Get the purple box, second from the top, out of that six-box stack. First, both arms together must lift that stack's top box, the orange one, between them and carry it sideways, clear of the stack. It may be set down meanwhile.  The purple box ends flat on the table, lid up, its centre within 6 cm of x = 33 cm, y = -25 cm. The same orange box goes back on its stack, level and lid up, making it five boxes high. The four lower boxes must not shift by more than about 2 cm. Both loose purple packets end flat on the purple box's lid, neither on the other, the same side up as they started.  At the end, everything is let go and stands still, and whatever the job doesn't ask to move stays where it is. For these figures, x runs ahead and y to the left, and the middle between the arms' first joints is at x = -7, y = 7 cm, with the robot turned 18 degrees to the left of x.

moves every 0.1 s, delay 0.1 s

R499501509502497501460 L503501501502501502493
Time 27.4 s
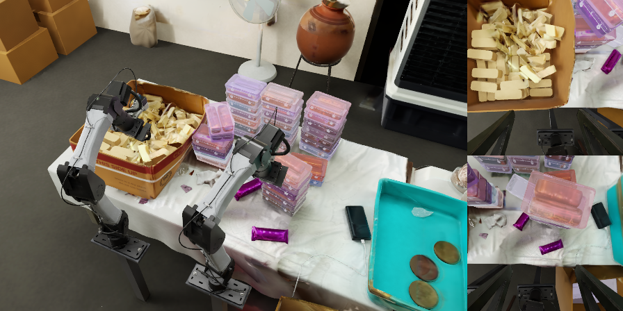C546 R527724444520589541591499458093 L415723494518589543590502457092

R499503518503495501460 L506502502505503503493
R498504531506491502460 L511504504509506506500
R496506540508487504460 L513503503513507509500
R491506544508485505465 L515503503516509512500
R489506545509484505484 L515504504518509513500
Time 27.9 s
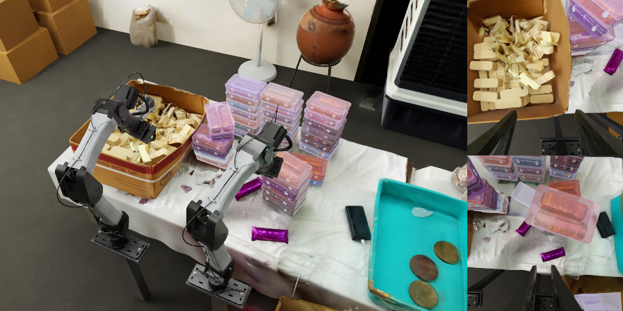C546 R529725452517587547593501464016 L421725497518585550586510451086

R488505545509483505500 L514506505518509515500
R487504545510483505500 L513507505518509516500
R488505545509483505500 L513506506519509516500
R489504545510483505500 L513505506519508516500
R490503546510483504500 L512505505520508516500
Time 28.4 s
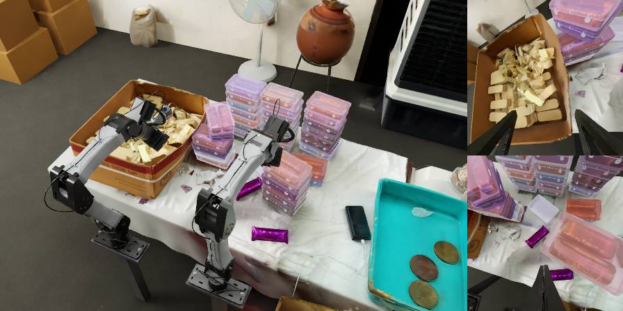C546 R528729469504582557598509481003 L431729500516572567574536444086

R491499547511482504500 L512504505520508517500
R491494547512482504500 L510504505520508517500
R491490549514482503500 L511503505520508517500
R489488549515482503500 L511503504520508517500
R488488549514482503500 L512503503520508518500
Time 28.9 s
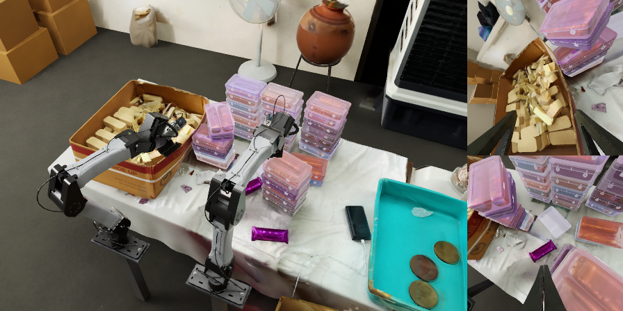C546 R528734486488576564599515500003 L441731503517554583559561448086

R486489548514482503500 L512504503520508518500
R485489548515483503500 L513505504519508519500
R483490546514483503500 L515507504518509519500
R482490545514483504500 L518509505518509520500
R480491544514483504500 L522515506517510522500
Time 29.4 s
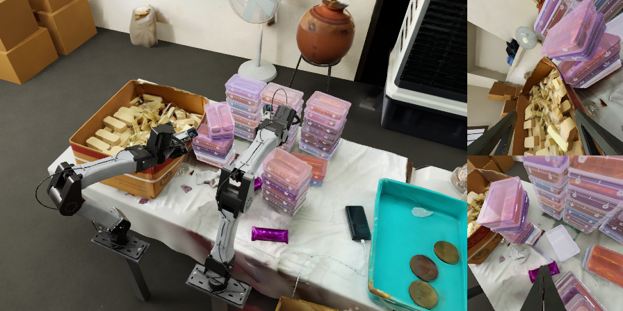C546 R525735504474567569596518520003 L449731506522530593543582463086

R479492543515483503500 L524519506515510523500
R477493541515483503500 L526519507515511523500
R475494540514483504500 L527518507516511522500
R474496537513483504500 L527518506515511522500
R475497534512484503500 L526519504512511520500
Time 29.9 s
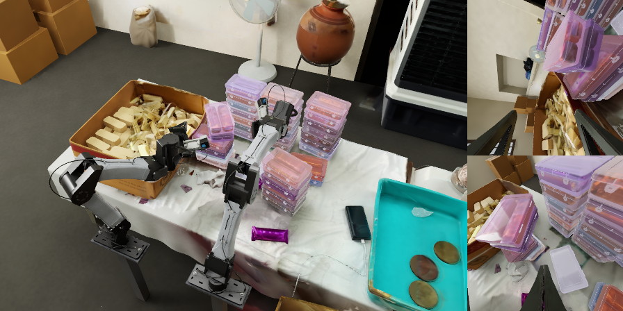C546 R520737520459556572591518538003 L459735511528510595523596483086

R478496527511487503500 L522515503509510517500
R480494522510489502500 L519512503508509514500
R482492518509490502500 L516509503507508511500
R483492516509491501500 L513510504505507509500
R485493514508493501500 L511509503504506507500
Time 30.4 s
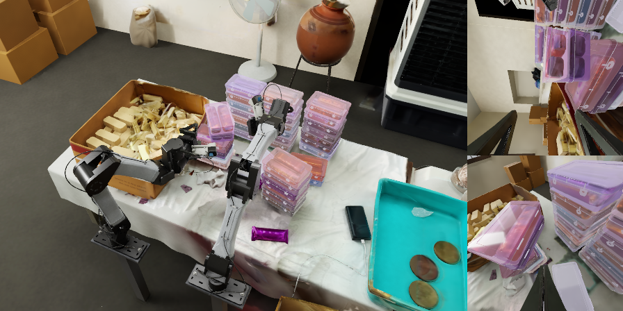C546 R515740529449549571585517550003 L467738513536503593506600494086

R486495512506494501500 L508507505503504505500
R486495510505494501500 L506506507502503504500
R487496511505495501500 L506504508502502503500
R487496511505495501500 L506501509502502502500
R488495510505495501500 L506497509502502501500
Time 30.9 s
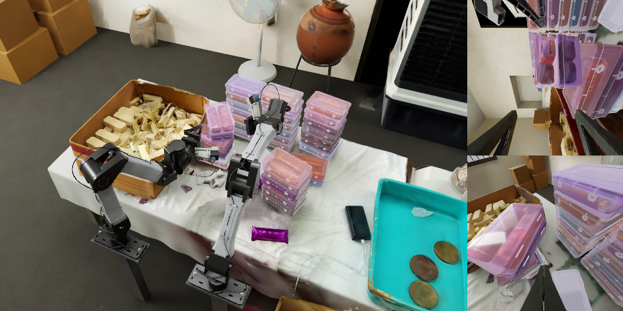C546 R512741532446547570583515553003 L470742514539503592499600497086

R490494508504496501500 L505493507503502499500
R491493506504497501500 L505489506503502498500
R492491505504497501500 L505489505503501498500
R492492505504497501500 L504490505
R491493504503497501500 L504490505
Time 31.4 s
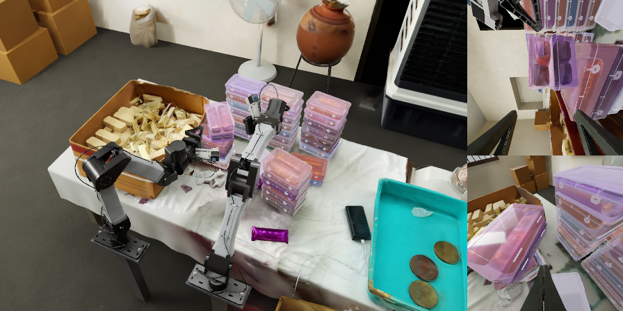C546 R512741533446546570583514554003 L470743515540504592497600497086

R493493504503497501500 L504489505502501498500
R496496503 L503491504
R499499501 L502495502
hold
hold
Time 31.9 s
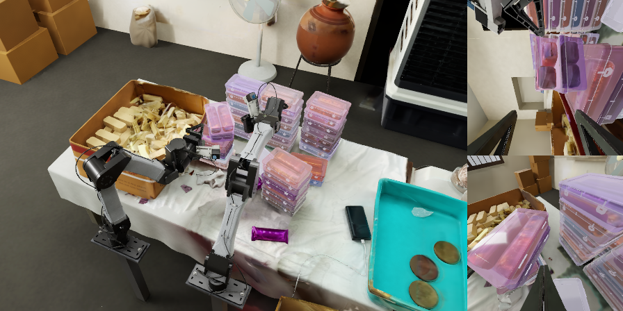C546 R509739534443543570581513557003 L471741516541501591499600499086

hold
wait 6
R496504505 L500501503500500500493
R491506510 L501501507500500500493
R486508515 L502501509
R482507518 L503500509
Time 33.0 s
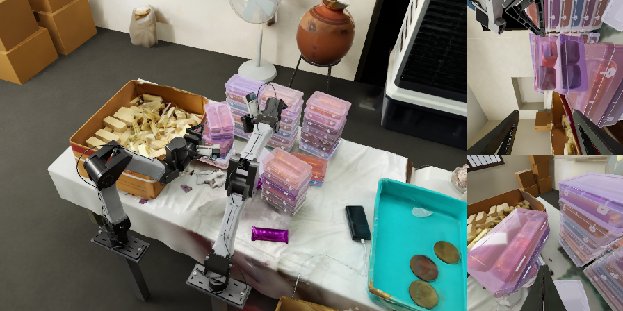C546 R508741536443543570580514558003 L471741518540501591499600499079

R484502513 L504500508
R487498507 L504500508
R489496501 L504500509
R489499497499503499500 L503500509
R486496494498502499500 L503500508
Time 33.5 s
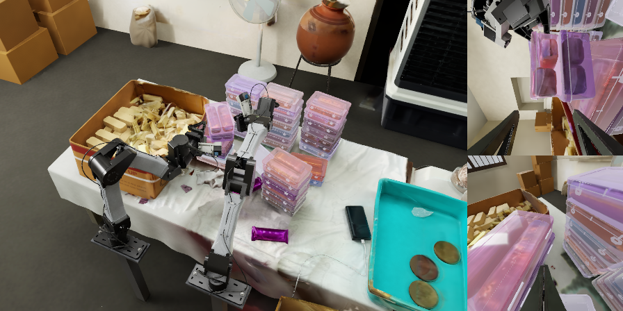C546 R502745541441542569580515559003 L472742522540502591498600499079

R485483492 L503500508
R489472493504502497500 L503499505
R488471492504501497500 L502499502
R485473492504500498500
R483475492503500498500
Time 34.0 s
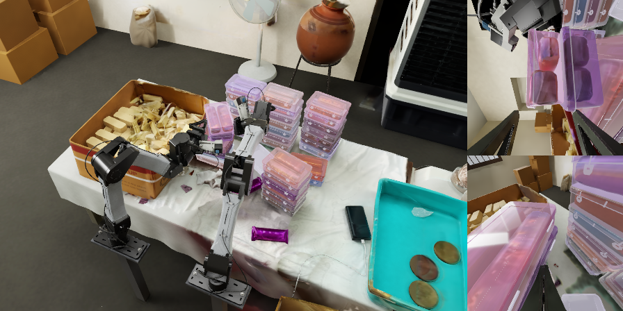C546 R500749540443545569581517556003 L473742524541502591498600499079

R481475492503499499500
R480476491503499499500
R480476491503499499500
R481476491503498499500
R481477491503497499500
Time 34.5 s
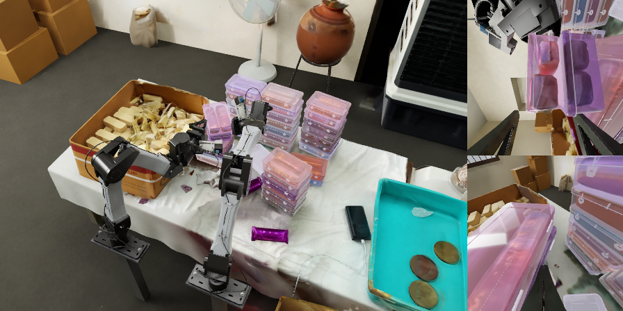C546 R498748540445545570582515554003 L473742524541502591498600499079

R481476491503497500500 L501500499500500499492
R481476491503496500500 L501500499500500499492
R481476491503496500500 L500499499500500499484
R481476492503496500500 L500499499500500499484
R483478492503496500500 L501500499500500500484
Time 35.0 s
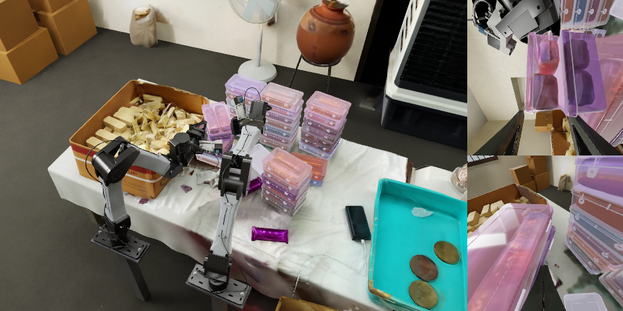C546 R498747540446546571583515554002 L473742525540501592499600499062

R485482493503496501500 L501500499500501500484
R487488494502496501500 L501500499500501500484
R487493496501496502505 L502500499500501500484
R495499499500498501505 L502501499499501500487
R497500499500498502505 L504501498499502500492
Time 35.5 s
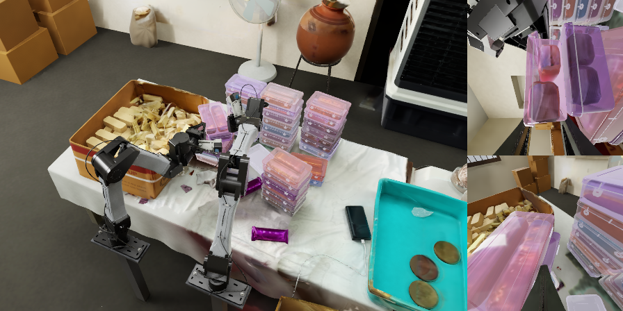C546 R494742539446544571582512555002 L472742525538501592499600499041

R497500499500498502505 L504500498500502500492
R497500499500498502505 L504500498500502500492
R497500499 L503500498
R497500499 L503500498
R497500499 L503500498
R497500499 L503500498
R497500499 L503500498
R497500499 L503500498
R497500499 L503500498
R497500499 L503500498
R497500499 L503500498
R497500499 L503500498
R497500499 L503500498
R497500499 L503500498
R497500499 L503500498500502500530
R497500499 L503500498500502500530
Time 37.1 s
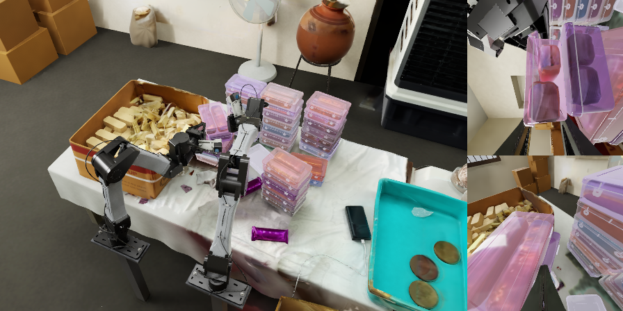C546 R494742538444544571582513556003 L472742525539501592499600499047

R502502501 L500500499500500500517
R517505503499506497500 L497500501
R525506505499508496500 L497500501
R522506505499508496500 L497500501
R520506505499507496500 L497500501
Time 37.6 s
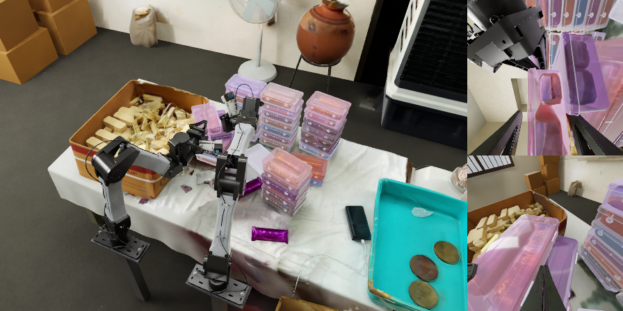C546 R487741537437541566576516562003 L474742524542501591499600499070

R516505504499506496500 L496500501
R507504502499504497500 L496500502
R498501501 L497500501
R492500499 L497500501
R489499498 L497500501
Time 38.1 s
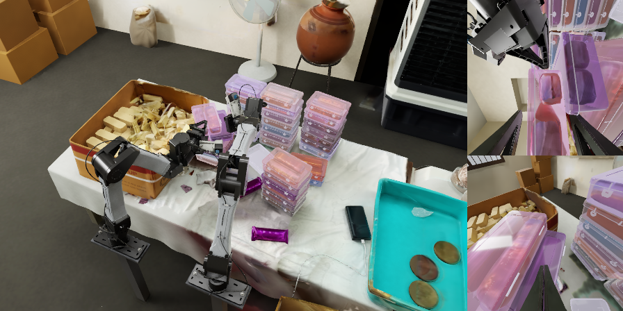C546 R492742538443544570581514557003 L474742524541501591499600499070

R490497498 L498500501
R487496499
R484496499
R484496499
R487496499 L498500500
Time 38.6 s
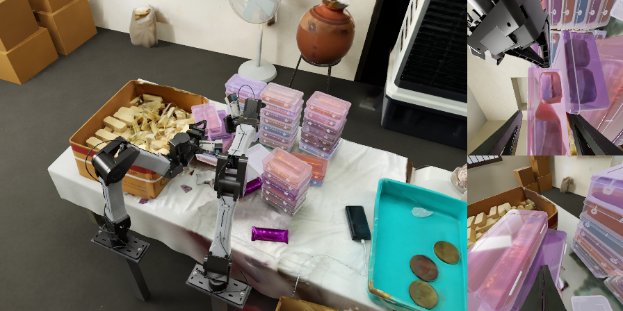C546 R491743537444545570582514556003 L473742525541501591499600499070

R490497500 L496500500
R491497500 L497500500500500500492
R491497500 L497501499500500500492
R491497500 L497500499500500500484
R492497500 L497501499500500501484
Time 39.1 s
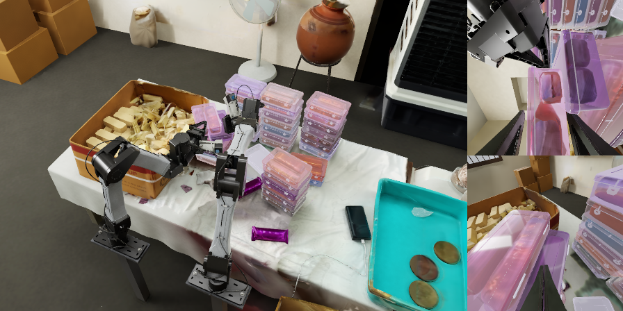C546 R490742537444545570582514556003 L473742525541501591499600499059

R495498500 L497500500500500500484
R498500500 L497501500500500500484
L497500499500500500484
L498501498500500500487
L498501498500500500492
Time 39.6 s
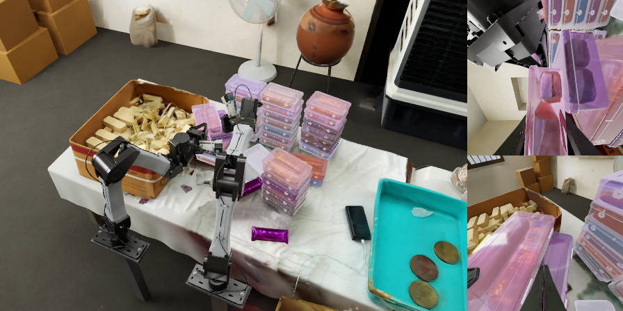C546 R488742537444544570581514557003 L473742525541501591499600499041

L498501499500500501492
L499500499499500501492
hold
hold
hold
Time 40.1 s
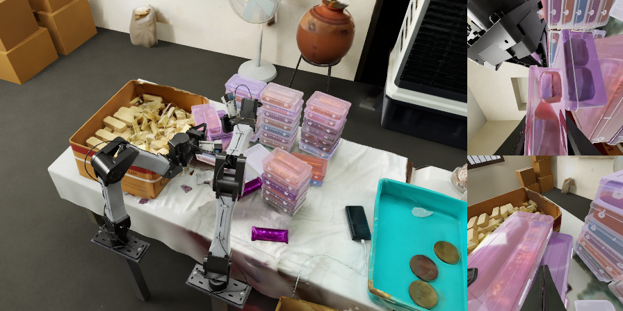C546 R488742537444544570581514557003 L473742524541501591499600499041

hold
R496500499
R493500498
R491499497
R490498497
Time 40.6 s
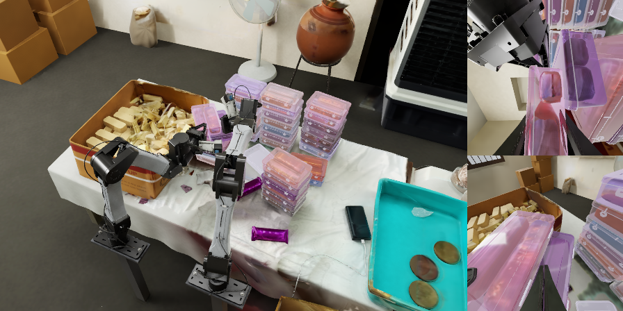C546 R487742537443544570581514557003 L473741524541501591499600499041

R491494497 L500496500
R488491496 L500492500
R487487496 L501486500
R487483496 L502480501
R491475493500499501500 L506470500502502498490
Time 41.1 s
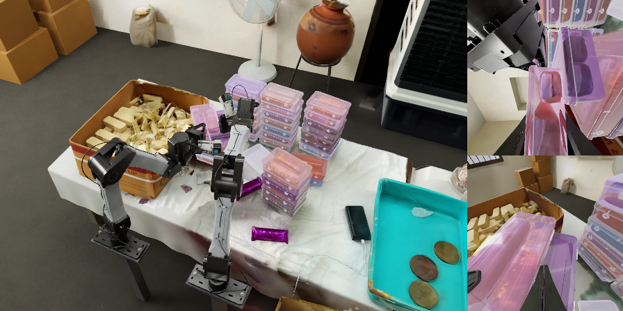C546 R486741536445544571582513556003 L472741523540504592497600497041

R493465492501500501500 L508460499503503497490
R500455487503502501500 L514452492504505496490
R506449482505503500500 L520445486505508494490
R514453475505506500500 L527447478506511493490
R521463469504508500500 L533453472506513493490
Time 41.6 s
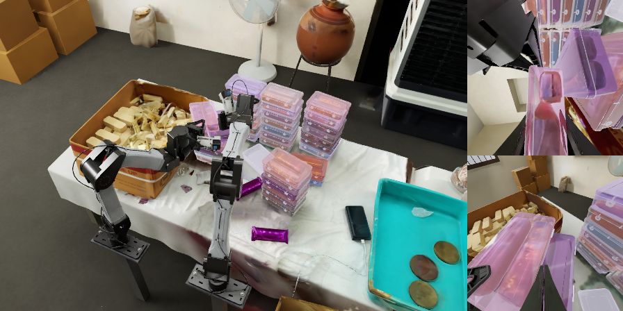C546 R487732531448546572584514552003 L472734521541508591494600494041

R524479466501509501500 L536464468505515495490
R524490467500509501500 L536471467504516495490
R524497468499509502500 L536472467504516495490
R523498467499509502500 L535472465504516495490
R523498467499510502500 L535472465504516495490
